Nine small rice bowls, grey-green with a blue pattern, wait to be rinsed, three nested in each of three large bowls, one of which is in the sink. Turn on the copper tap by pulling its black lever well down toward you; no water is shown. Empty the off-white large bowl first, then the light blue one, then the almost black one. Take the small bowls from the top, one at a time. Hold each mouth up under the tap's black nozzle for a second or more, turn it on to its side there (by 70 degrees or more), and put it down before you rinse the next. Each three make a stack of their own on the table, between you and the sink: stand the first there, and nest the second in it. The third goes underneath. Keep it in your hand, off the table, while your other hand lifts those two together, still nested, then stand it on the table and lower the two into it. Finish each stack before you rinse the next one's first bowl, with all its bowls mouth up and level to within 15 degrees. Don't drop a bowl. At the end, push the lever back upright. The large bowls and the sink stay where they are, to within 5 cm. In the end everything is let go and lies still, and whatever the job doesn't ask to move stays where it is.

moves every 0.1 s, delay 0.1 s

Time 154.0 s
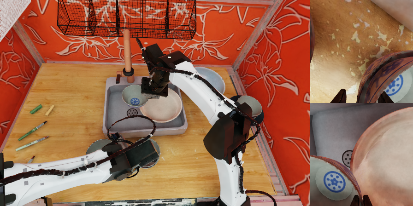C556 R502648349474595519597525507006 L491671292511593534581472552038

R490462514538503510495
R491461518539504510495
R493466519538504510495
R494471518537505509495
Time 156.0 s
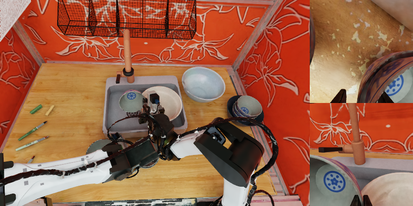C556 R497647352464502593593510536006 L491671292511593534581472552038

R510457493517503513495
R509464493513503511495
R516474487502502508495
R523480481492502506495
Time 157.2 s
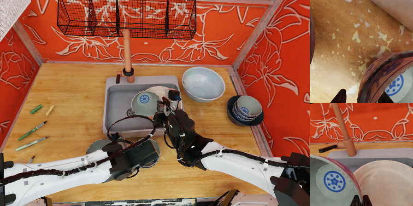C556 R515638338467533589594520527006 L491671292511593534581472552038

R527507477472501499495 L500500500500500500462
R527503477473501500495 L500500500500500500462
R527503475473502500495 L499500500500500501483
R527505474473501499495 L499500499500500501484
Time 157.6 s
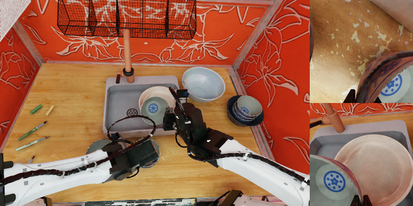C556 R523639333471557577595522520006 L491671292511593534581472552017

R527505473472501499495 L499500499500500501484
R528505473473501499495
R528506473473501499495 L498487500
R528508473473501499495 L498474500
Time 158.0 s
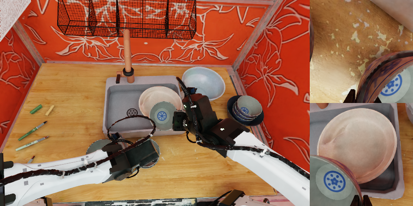C556 R532641328475576560597521513006 L491671292511593534581472552017

R527513476473500499495 L499462500
R527518478472499498495 L503451502
R526524481471498498495 L509442505503500494490
R525525483471498498495 L510436506504500491490
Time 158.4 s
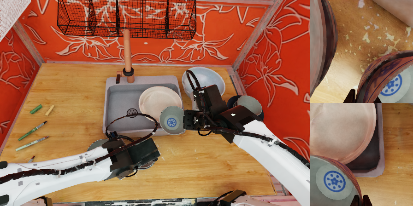C556 R542645324480590539598520504006 L488664290503596530583481553017

R515517485479497499495 L508435506505500491490
R506508487487497501495 L505437506505500492490
R500500488494497502495 L499441507504500493490
R498497491496498502495 L494442509504500493490
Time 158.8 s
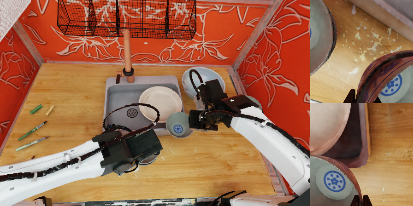C556 R546650322483595524598518502006 L489650291505595530582479553017

R488499486498499502495 L482451513504500493490
R478501478498499502495 L474459515505501493490
R469506472 L469466517505501493490
R469511470 L469471517506502494490
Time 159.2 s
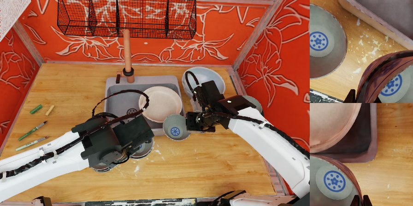C556 R540650318480595522598519507006 L480641294505595530581478555017

R474516474499505501495 L469476516505503495490
R475518479500506501495 L470478515505504495490
R474519483501507501495 L483480512505504494490
R473519485501506501495 L496482508506505494490
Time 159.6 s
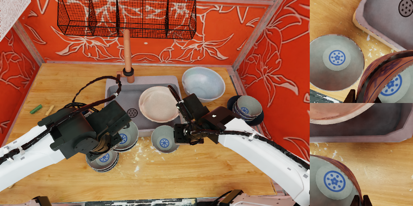C556 R530655308480596519598519508006 L467638297504596529580480556017

R472520488502507501495 L506485505506505494490
R473523489501507500495 L509486505506504493490
R483520494501507500495 L509486506506502493490
R486519496501506500495 L509486506506502493490
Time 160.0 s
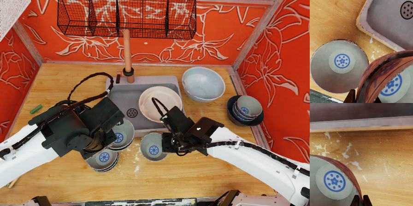C556 R520660303479596519598520508006 L467638297504596529582480554017

R488517497501506500495 L508487506506501493490
R487517496501505499495 L508488506506501494490
R491516496500504499495 L507491506504500495490
R496515498501504499495 L505495505503500497490
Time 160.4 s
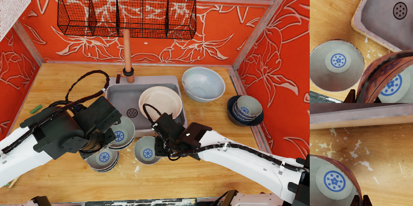C556 R515664301478596519598521506006 L468635298509594533581474552017

R499515499501504499495 L504498503
R499515498501504498495 L503498502
R499516498501503498495 L501499501
R500513499501503498495
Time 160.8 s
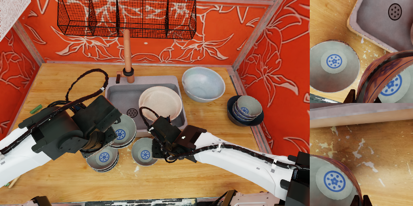C556 R514666300478595520598522505006 L469635299510593534581472552017

R503513500501503498495
R504514500501503498495
R505515500501503498495
R505514499500502498495
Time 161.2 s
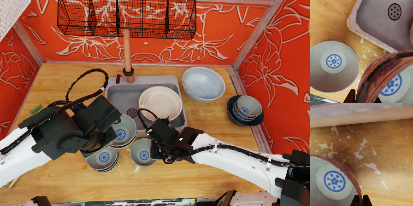C556 R513668300478595520598522504006 L469635299510593534581472552017

R504511499
R504508500
R504508499
R505508499
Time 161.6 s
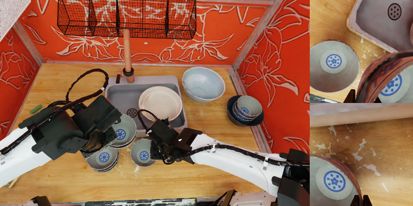C556 R513669301478595521597522504006 L469635299510593534581472552017

R505508499500502498495
R505507499500502498495
R503504500
R502501500
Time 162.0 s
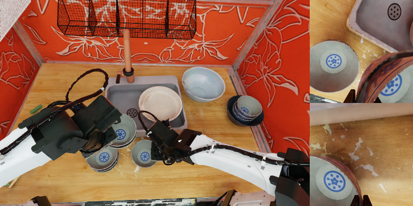C556 R514670300479595521598521503006 L469635299511593534581472552017

R502501500
R502501499
R502501499
R502501499
R502501499
R502501499
R502501499
R502501499
R502501499
R502501499500500499521
R502501499500500499521
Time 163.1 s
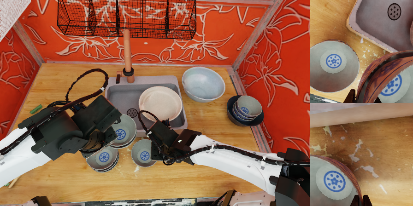C556 R514670301479595522598521503009 L469635299511593534581472552017

R501501499500500499517
hold
R498498499
R499498500
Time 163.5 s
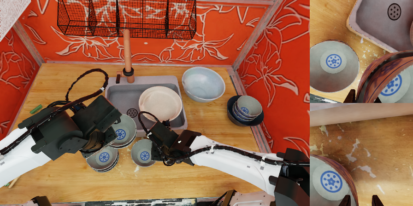C556 R515671300480596522598520503026 L469635299510593534581472552017

hold
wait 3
R499498501
R498498501
R498498501
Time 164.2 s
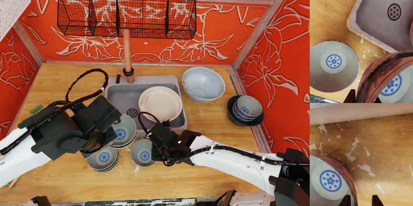C556 R515671300481596521598519503026 L469634299510593534581472552017

R498498501
R498499501
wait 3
R501486498
R502472496
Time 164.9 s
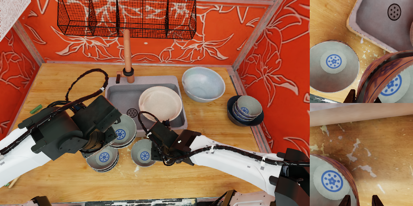C556 R514670300481596522598519502026 L469634299510593534581472552017

R513464498501506500500 L512504496
R524463500501511499500 L524509493
R538473502501516497500 L534513490
R546483506501520495500 L538517492
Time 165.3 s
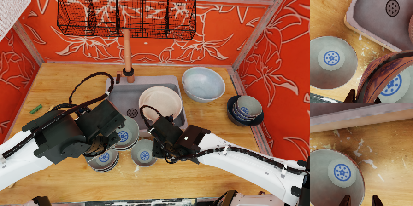C556 R517659301479595524597522496026 L474636296511593534583472549017

R551490510502521494500 L538517494499496500490
R551492511502521494500 L538514495500496499490
R551495511502521494500 L532518498501496498490
R552498510502521494500 L526525500501496498490
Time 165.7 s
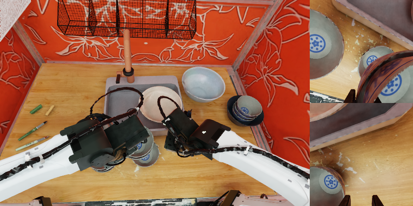C556 R530654306487595530595520475026 L486642292511594532583474549017

R551499509502520494500 L516534502501496499490
R552500508502520493500 L508544502500496501490
R551499508502520493500 L502547502500497502490
R551500508502520493500 L502545503
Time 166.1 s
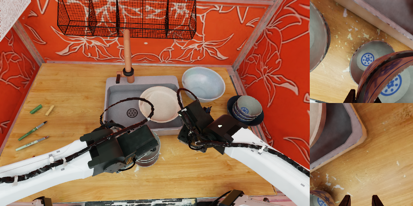C556 R544652311497594534588519456026 L489652292511594533582473551017

R551500508501520494500 L504537504
R550499508502520494500 L504531504
R549498508502520494507 L504525504
R548496509502519494507 L502522503
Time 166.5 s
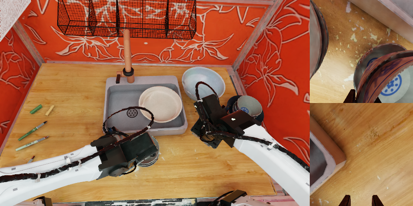C556 R558651316507593535577517438029 L490661292512593534581471551017

R548494510503519494500 L500517502
R547493511503520494500 L498514501
R546492513503520494500 L497511500499499503490
R546493513503520494500 L496510500499499503490
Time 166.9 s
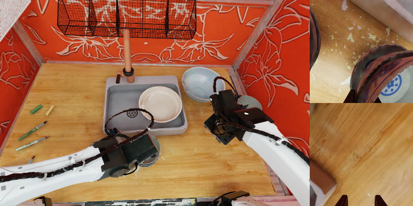C556 R572649320517592535562517424032 L491662293513593535580469551017

R547494513502520494500 L495511500499499504490
R547494513503520494500 L495511500499499504490
R546493515503520494500 L495510500499499503490
R546492515503520494500 L496506499
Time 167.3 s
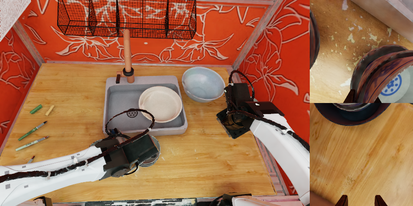C556 R585648324527591531545516412032 L490664293511593534581472552017

R547492516504520494500 L498502500
R547492515504520494500
R547492514504520494500
R547492514504520494500
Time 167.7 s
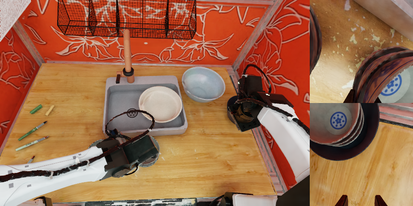C556 R598646329535590527527518405032 L490665293511593534581472552017

R534494510503515495500
R531495508502514495500
R528496507502513495500
R530496507502513495500
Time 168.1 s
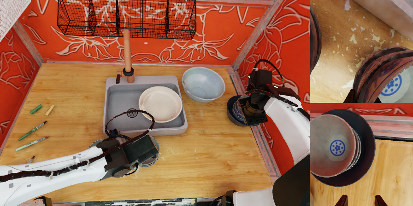C556 R607644334540588525514521403032 L490665293511593534581472552017

R526498503500511495500
R522499502500509496500
R519500502500508496500
R519501500500507496500
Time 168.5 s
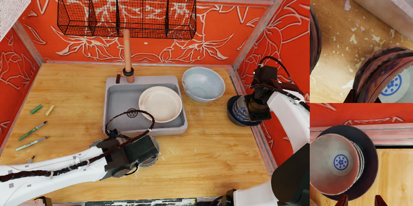C556 R612644336543587522505522403032 L490665293511593534581472552017

R518501500500507496500
R517501501500506496500
R517500503500506496500
R517501503500506496500
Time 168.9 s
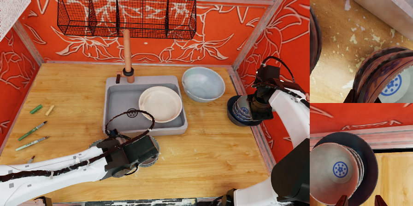C556 R615644336544587520501522402032 L490665293511593534581472552017

R515500502500506496500
R512500500500504496500
R510499499500503496500
R509499499500503496500
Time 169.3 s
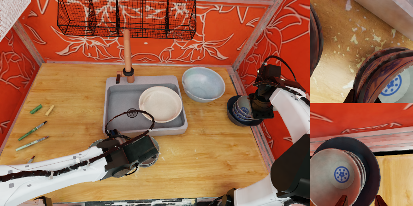C556 R617645337545587519499522402032 L490665293510594534581472552017

R509499499500503496500
R509499499500502496500
R508500499499502497500
R505501499
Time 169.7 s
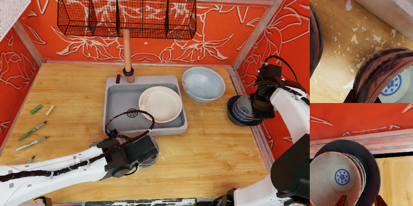C556 R619644337547586519497523403032 L490665293510594534581472552017

R502501500
hold
hold
hold
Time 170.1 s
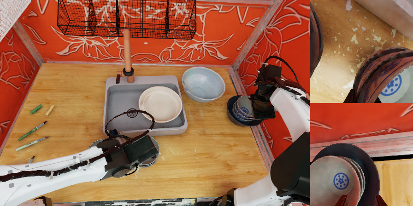C556 R619645337549586517497522402032 L490665293510594534581472552017

hold
L500500500500500500518
L500500500500500500518
L500500500500500500516
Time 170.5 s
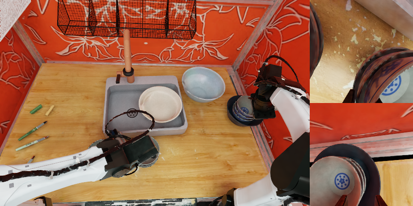C556 R619644337549586518497522402033 L490665293510594534581472552033

hold
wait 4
R501509503499500501500 L500486497
R503517508497500503500 L500473494
R503525510497500503500 L494461493500503501500
